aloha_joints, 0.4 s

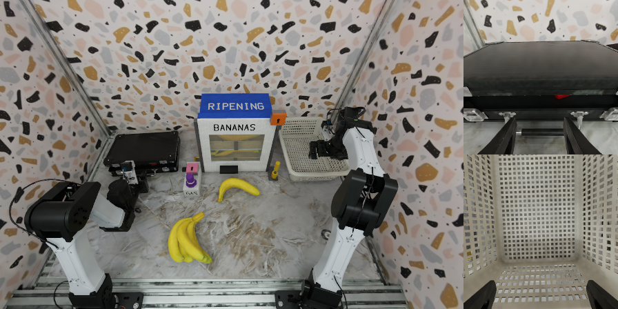R joints -17 122 116 -64 -6 -16, 471 -435 147, 35 0 -94, 0 -100 0, 95. L joints -1 116 31 71 -7 0, 448 317 61, 97 10 -24, 10 -100 -1, 51. Camera -60 -57 795, 64 -2 -77, -1 -100 1
[-0.010, 2.019, 0.537, 1.236, -0.114, -0.006, 0.53, -0.295, 2.137, 2.019, -1.123, -0.101, -0.285, 1.00]

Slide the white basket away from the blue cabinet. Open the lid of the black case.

[-0.014, 2.026, 0.540, 1.250, -0.116, -0.009, 0.53, -0.288, 2.150, 2.038, -1.155, -0.091, -0.281, 1.00]
